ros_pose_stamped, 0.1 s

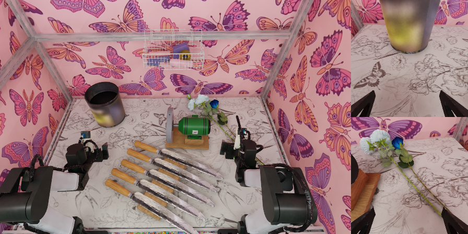R 377 -317 80, 89 -1 -46, -5 -100 -7, 92. L 377 313 79, 90 0 -43, 0 -100 1, 92. Camera -119 -51 882, 63 0 -77, -1 -100 -1
right_pose: {position: {x: 0.3771, y: -0.3170, z: 0.0803}, orientation: {x: -0.854, y: 0.041, z: -0.519, w: 0.019}}
right_gripper: {position: 0.0918}
left_pose: {position: {x: 0.3771, y: 0.3128, z: 0.0791}, orientation: {x: 0.846, y: 0.003, z: 0.534, w: 0.004}}
left_gripper: {position: 0.0918}

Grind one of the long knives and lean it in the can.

right_pose: {position: {x: 0.3775, y: -0.3170, z: 0.0884}, orientation: {x: -0.854, y: 0.041, z: -0.519, w: 0.019}}
right_gripper: {position: 0.0620}
left_pose: {position: {x: 0.3748, y: 0.3091, z: 0.0846}, orientation: {x: 0.844, y: -0.013, z: 0.535, w: 0.008}}
left_gripper: {position: 0.0717}
